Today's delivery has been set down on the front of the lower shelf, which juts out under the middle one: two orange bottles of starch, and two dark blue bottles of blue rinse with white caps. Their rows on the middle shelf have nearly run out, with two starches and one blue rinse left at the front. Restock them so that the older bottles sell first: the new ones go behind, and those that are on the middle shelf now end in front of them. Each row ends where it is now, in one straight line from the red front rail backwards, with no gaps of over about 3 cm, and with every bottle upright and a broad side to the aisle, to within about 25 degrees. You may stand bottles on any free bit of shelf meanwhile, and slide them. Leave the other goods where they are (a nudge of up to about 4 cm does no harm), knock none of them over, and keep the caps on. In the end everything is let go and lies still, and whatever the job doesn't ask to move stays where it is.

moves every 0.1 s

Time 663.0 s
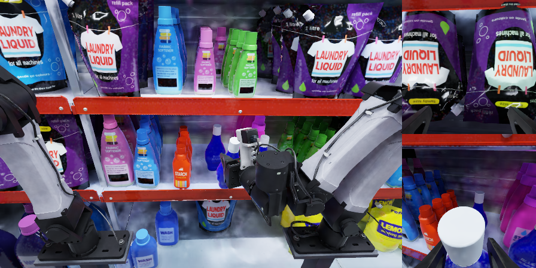C530 R521583368467505594594497533051 L359575356500556583400500501092

R486505523500507502490
R485510536499510503490
R483507540499510507490
R484510539497508510490
R485517538496506509490
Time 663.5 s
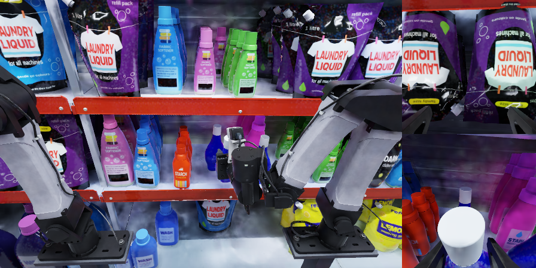C530 R521590382485507599599493515051 L359575356500556583400500501092

R486518534495502508490
R486516533493500507490
R485508521495498506490
R484504509496496505490
R485504501498495503490
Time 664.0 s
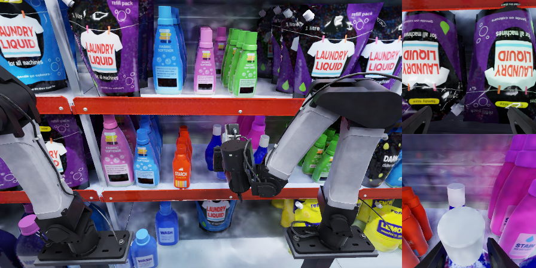C530 R521595394492512599600498508051 L359575356500556583400500501092

R487503499498496502490
R487501499499496502490
R488501499499497502490
R488500500500497503490
R488499500500497503490
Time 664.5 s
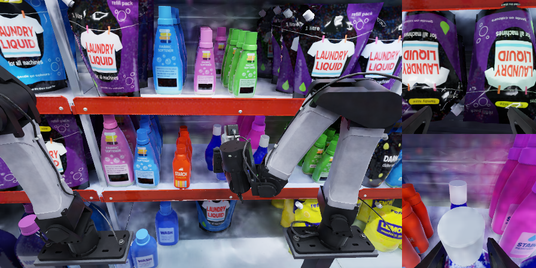C530 R520597394491513599600498510051 L359575356500556583400500501092

R488499500500497503490
R488498499500497503490
R489498499500497503490
R489498499500498503490
R489498500500498503490
R489498500500498503490
R489498500500498503490
R489498500500498503490
R489498499500498503490
R491498500500498503490
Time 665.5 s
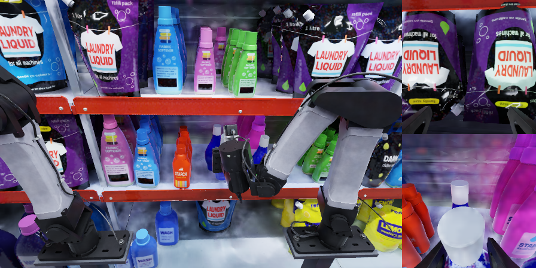C530 R520597394490513599599498510051 L359575356500556583400500501092

R492499500500498503490
R492499500500498503490
R492499500500498503490
R492499500500498503490
R492499499500498503490
R493498500500499503490
R494496500
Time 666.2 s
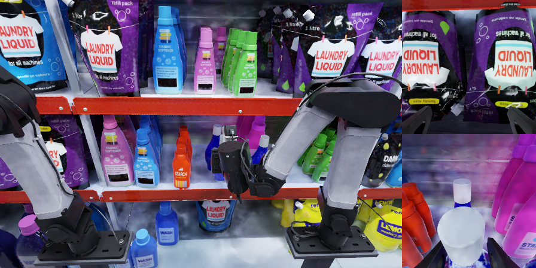C530 R519597394490513599599499511051 L359575356500556583400500501092

R495497499
R497498499
R497499499
R497499499
R497500505497499501490
R497500511494499502490
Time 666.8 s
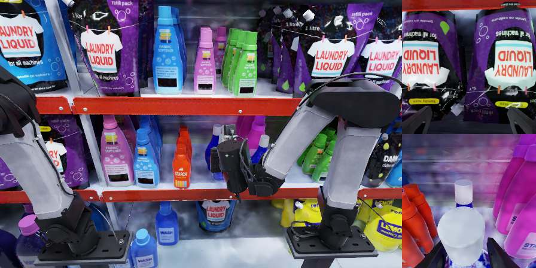C530 R518597395489514598599500511051 L359575356500556583400500501092

R497501514492499502490
R500499513493500502490
R500499509494499502490
R500501506494499501490
R500501506494499502490
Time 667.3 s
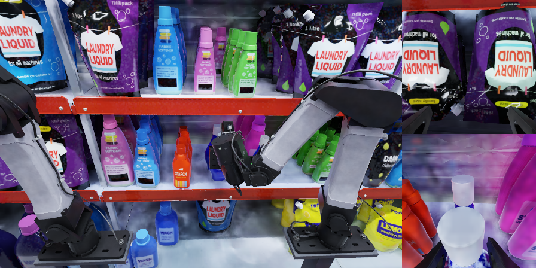C530 R517599399488523597599501511051 L359575356500556583400500501092

R500501507494500502490
R500503506494500501490
R501502504495500500490
R501502501496499499490
R502502499497499499490
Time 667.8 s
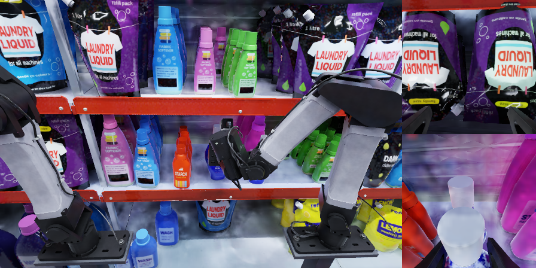C530 R517599401489526596599504510051 L359575356500556583400500501092

R502502499497499499490
R502502498498499498490
R502501498498498498490
R502501498498498498490
R502501498498498498490
R502502498498499498490
R502502499
R502501499
R502501498
R502501499
R502501499
R502501498
R502501498
R502501499
R502501499
R502501499
R502501498
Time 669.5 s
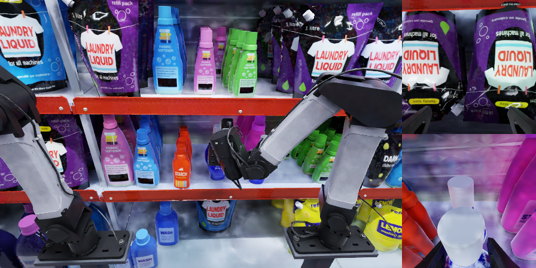C530 R517599401489527596599505510051 L359575356500556583400500501092

R502501499
R502502499
R502502499
R502501499
R502501499
R502501499
R502501499
R502501499499499498535
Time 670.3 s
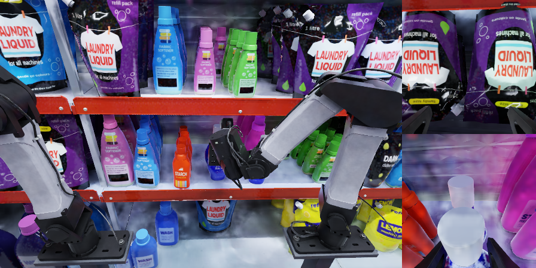C530 R517599401488527595599504511053 L359575356500556583400500501092

R502502499499499499535
R502501500499500499528
R502502500
R503501500
R502500500
